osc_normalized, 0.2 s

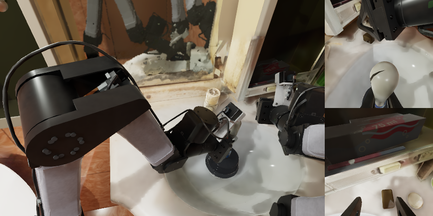R 347 -290 91, 89 -8 -45, -8 -100 2, 50. L 240 -164 64, 43 -81 -40, -87 -49 6, 17. Camera -84 22 543, 67 2 -74, 2 -100 0

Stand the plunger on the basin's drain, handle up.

[-0.015, -0.024, -0.073, 0.016, 0.054, -0.030, -0.11, -0.020, 0.010, -0.105, 0.054, 0.018, -0.018, 1.00]
